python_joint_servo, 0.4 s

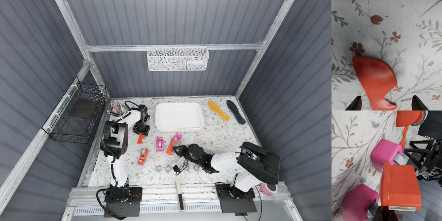R joints 56 91 24 41 6 -103, 228 10 78, 57 69 -46, 9 50 86, 9. L joints -12 113 82 -57 0 8, 361 228 39, 0 0 -100, -36 -93 0, 58. Camera -121 66 886, 63 0 -77, -2 -100 -1
right.servo_j([0.980, 1.595, 0.410, 0.716, 0.097, -1.791])
right.gripper.move(0.009)
left.servo_j([-0.211, 1.979, 1.436, -0.992, -0.002, 0.145])
left.gripper.move(0.058)

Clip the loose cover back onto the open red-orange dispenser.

right.gripper.move(0.000)
left.servo_j([-0.185, 1.994, 1.417, -0.953, -0.003, -0.017])
left.gripper.move(0.060)
